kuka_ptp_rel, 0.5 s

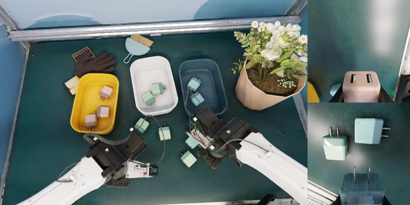R joints 37 85 57 -63 0 -7, 190 -160 90, -1 0 -100, 68 -73 0, 41. L joints -48 84 56 -64 0 48, 148 133 88, -1 1 -100, -99 11 1, 42. Camera 73 20 847, 38 0 -92, -5 -100 -2

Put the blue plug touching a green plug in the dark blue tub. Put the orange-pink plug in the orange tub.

R: PTP_REL {A1 -5.88, A2 7.89, A3 13.84, A4 -5.66, A5 0.20, A6 -16.50}
R: GRIP(25.8)
L: PTP_REL {A1 11.73, A2 -0.21, A3 5.52, A4 -0.93, A5 0.56, A6 10.74}
L: GRIP(25.4)
